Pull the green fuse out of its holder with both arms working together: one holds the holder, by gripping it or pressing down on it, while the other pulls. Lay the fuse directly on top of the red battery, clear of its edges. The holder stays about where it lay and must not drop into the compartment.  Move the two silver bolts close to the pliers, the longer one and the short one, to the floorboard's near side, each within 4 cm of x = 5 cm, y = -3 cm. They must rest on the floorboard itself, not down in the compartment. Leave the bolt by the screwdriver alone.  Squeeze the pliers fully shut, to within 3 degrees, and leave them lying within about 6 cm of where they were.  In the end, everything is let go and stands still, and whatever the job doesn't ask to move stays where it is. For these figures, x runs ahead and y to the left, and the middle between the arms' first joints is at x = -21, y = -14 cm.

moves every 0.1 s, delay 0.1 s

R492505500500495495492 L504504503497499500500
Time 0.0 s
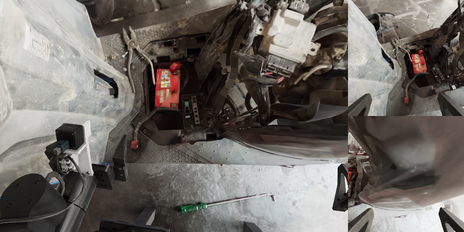C580 R581618244509556583599502487092 L457620260512557581599499486092

R484510501500491491492 L508509506495499500500
R471518501500483482480 L513516510490497500490
R464519502502478475484 L516519513488495500490
R459520504504474469475 L519524516484492500487
R459520506505472466482 L520524519482490500491
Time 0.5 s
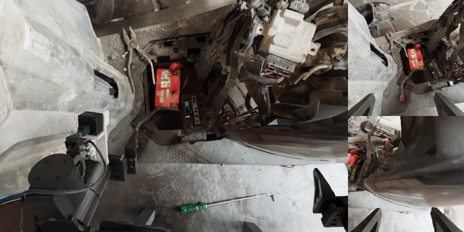C580 R569628243499559581599489510066 L463628264513566574599498484081

R460520507506472464474 L521522520481488500486
R461520508507472463482 L521524521480487501490
R462519511508473464474 L522527520479487501486
R463519514509473464482 L523529519479487501491
R465519520508473465479 L524530518478487501486
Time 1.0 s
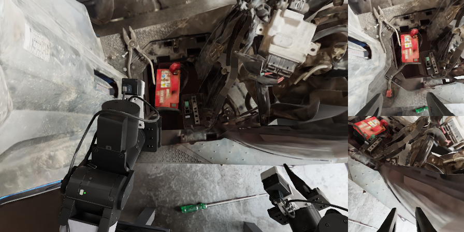C580 R547642242487562577572452551023 L475640273507584553600497492059

R465521524507473466487 L525530518478488501490
R466521529507478472490 L526531517477489501486
R464520530508483478500 L526532514476489501491
R465518534509487483500 L524532510474489502486
R465517538509489486500 L524531506473490501490
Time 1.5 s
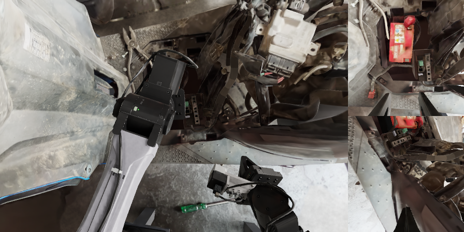C580 R532657249485569571528434570000 L487654285502596529600497504037

R467518543508490487500 L521531501474492501493
R466515545508490488500 L520531496475494500500
R464509549509490489500 L516530490476496499500
R461504552511489491500 L514529488477498499500
R462504550510489491500 L510525485479499499500
